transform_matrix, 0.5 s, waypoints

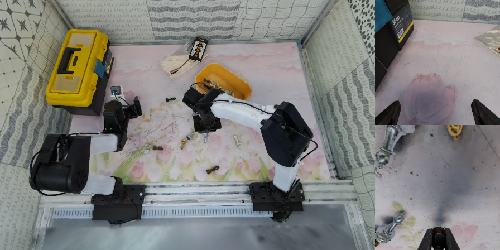R 250 -45 37, -2 -1 -100, 10 -100 1, 13. L 378 293 76, 89 7 -44, 8 -100 0, 84. Camera -36 24 838, 36 1 -93, -1 -100 -2
right matrix: 0.995 0.098 -0.015 0.250 0.098 -0.995 -0.012 -0.045 -0.016 0.011 -1.000 0.037; gripper: 0.013
left matrix: 0.441 0.082 0.894 0.378 0.036 -0.997 0.073 0.293 0.897 0.000 -0.443 0.076; gripper: 0.084

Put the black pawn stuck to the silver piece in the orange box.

right matrix: 0.995 0.103 -0.012 0.250 0.103 -0.995 -0.009 -0.045 -0.013 0.008 -1.000 0.050; gripper: 0.000
left matrix: 0.441 0.082 0.894 0.378 0.036 -0.997 0.073 0.293 0.897 0.000 -0.442 0.076
